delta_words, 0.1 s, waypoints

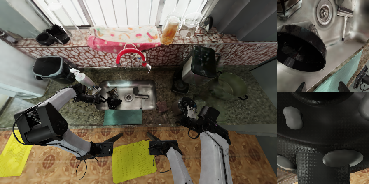R 320 576 24, 7 98 19, 93 0 -37, 28. L -274 629 177, 70 71 3, 71 -70 4, 45. Camera 675, 1 92 38, 100 -1 0

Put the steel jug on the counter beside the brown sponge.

R left 3 up 2 ccw 1 close 28 L right 6 down 2 near 5 tipnear 1 tipright 2 close 1
